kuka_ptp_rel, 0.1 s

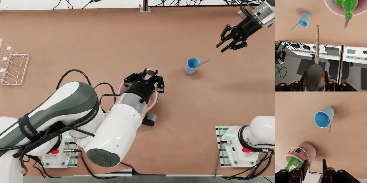R joints -11 -10 13 -128 38 97 15, 413 -354 319, -27 57 -78, -51 -77 -39, 34. L joints -19 -44 -52 -137 19 149 100, 208 7 481, 78 -35 -51, 28 94 -21, 38. Camera -47 49 1027, 32 1 -95, -1 -100 -2

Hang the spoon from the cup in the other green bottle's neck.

R: PTP_REL {A1 0.58, A2 -2.26, A3 2.25, A4 -3.30, A5 -1.91, A6 6.06, A7 1.05}
R: GRIP(33.7)
L: PTP_REL {A1 -1.31, A2 0.81, A3 1.01, A4 -0.32, A5 0.32, A6 -1.07, A7 1.69}
L: GRIP(0.0)
